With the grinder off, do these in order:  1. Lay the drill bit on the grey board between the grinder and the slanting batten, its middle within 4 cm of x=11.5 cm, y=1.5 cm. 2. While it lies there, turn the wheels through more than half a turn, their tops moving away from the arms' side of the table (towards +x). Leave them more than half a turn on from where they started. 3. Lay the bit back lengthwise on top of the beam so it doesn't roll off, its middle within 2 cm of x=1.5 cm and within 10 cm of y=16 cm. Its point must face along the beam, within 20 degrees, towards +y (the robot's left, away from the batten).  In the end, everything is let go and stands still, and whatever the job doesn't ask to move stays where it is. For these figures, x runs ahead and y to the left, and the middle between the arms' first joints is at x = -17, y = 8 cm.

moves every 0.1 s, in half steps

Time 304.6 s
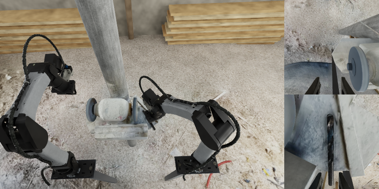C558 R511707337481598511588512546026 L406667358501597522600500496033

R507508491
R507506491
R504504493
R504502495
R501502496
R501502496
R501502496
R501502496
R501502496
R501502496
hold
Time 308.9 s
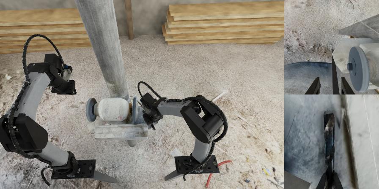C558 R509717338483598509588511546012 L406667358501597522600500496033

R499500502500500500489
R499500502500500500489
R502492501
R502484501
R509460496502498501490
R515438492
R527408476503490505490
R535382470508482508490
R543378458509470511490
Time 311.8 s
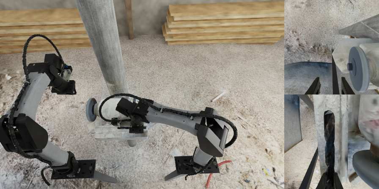C558 R486688318481598506501494600012 L406667358501597522600500496033

R413496515496490507490
R431492510496492507490
R443496505495494509490
R451498503493496509490
R447502504493496509490
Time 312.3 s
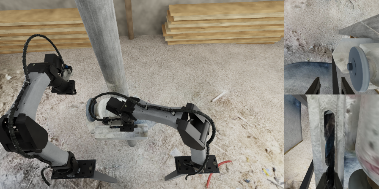C558 R475693320482598504499496600012 L406667358501597522600500496033

R451498503495496509490
R463498498497496510490
R469494498499498512490
R473496499499498512490
R475500499497498510490
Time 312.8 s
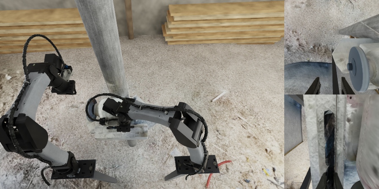C558 R472696321481598503498497600012 L406667358501597522600500496033

R480504497498498508490
R485502496496498507490
R487500494496498507490
R489504495496498507490
R489506493496498505490
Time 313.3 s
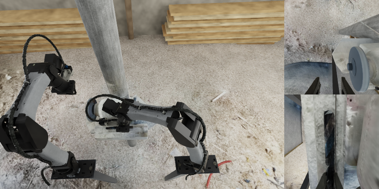C558 R470698321480598503498496600012 L406667358501597522600500496033

R491502493496498505490
R493500494
R496500493
R496498493
R496498493
R496498493
R496498493
R496498493
R496498493
R496498493
R496500493
R498498493
R498498493
R498500493497500503518
R498500493497500503518
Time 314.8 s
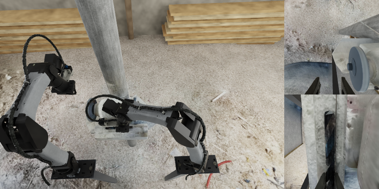C558 R469699321478598503497497600014 L406667358501597522600500496033

R497498495498500501515
R503498497
R506498500
R506498502
R510492503
R510484503
R518464501
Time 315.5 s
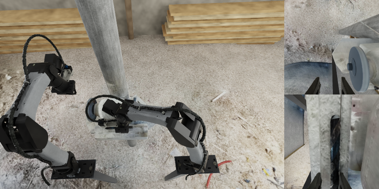C558 R468699320477597500497499600029 L406667358501597522600500496033

R527442501502504499500
R542408497506506502500
R556376493509510507500
R577360492510516509500
R598370492509522507500
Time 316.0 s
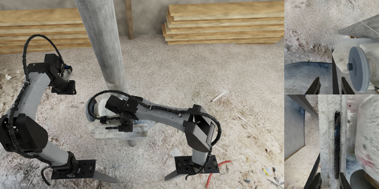C558 R475683317472596502499497600029 L406667358501597522600500496033

R610408499504530501500
R612440506501534496500
R609460509499534496500
R607464511501534498500
R607460511500534500500
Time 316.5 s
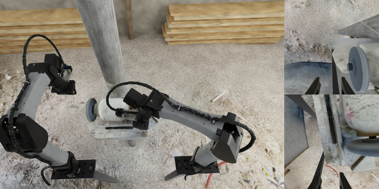C558 R494672317471596506517499598029 L406667358501597522600500496033

R603458510501534502500
R575468506502526501500
R568474502500522500500
R562478502500520500500
R565478503500520500500
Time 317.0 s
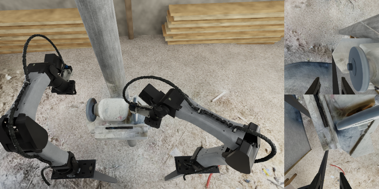C558 R506668319470595509532500595029 L406667358501597522600500496033

R561474504502520501500
R549478501502516501500
R542484499500514500500
R538486498500512500500
R535486499502510501500
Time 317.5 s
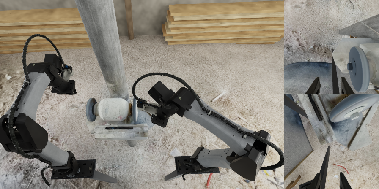C558 R513666319470595511539502592029 L406667358501597522600500496033

R535484499502510499500
R534484499502510499500
R533484501502510499500
R527486499502508499500
R523486500504506499500
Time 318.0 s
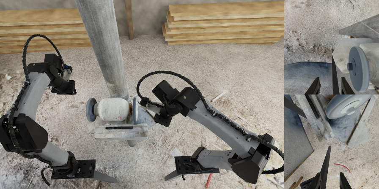C558 R516665319470595511542503591029 L406667358501597522600500496033

R519488499
R517490498
R517490498
R516490500
R516490500
R516490500
R516490500
R516488500
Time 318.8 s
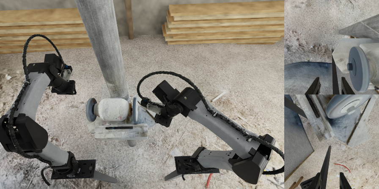C558 R516665319470595511543503590029 L406667358501597522600500496033

R515488500
R514490502
R512494501
R512494503
R512494503
R512494503
R510494503
R510494503
R510494503
R510494503
R510494503
R510494503
R509494505
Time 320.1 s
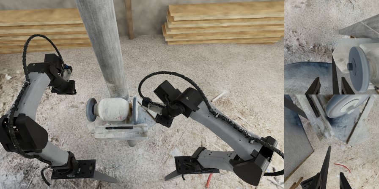C558 R517664319469594512543502590029 L406667358501597522600500496033

R507496504
R505496504
R503498503
R503496503
R503496503
R503496503
R501496502
R501496504
R501496504
R501496504
R501496504
R501496504
R501496502
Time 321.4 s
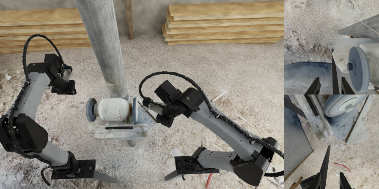C558 R518664319470595513544501590029 L406667358501597522600500496033

R501496502
hold
R499496502
R499496502
R499496502
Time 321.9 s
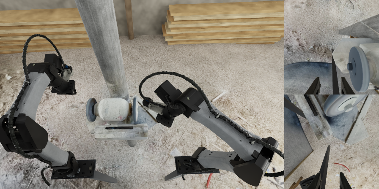C558 R518664319471595513544501590029 L406667358501597522600500496033

R499496502
R499496502
R499496502
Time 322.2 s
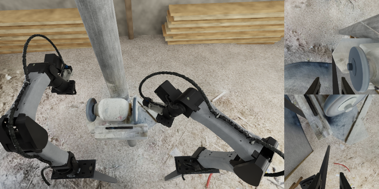C558 R518664319471595513544501590029 L406667358501597522600500496033

done
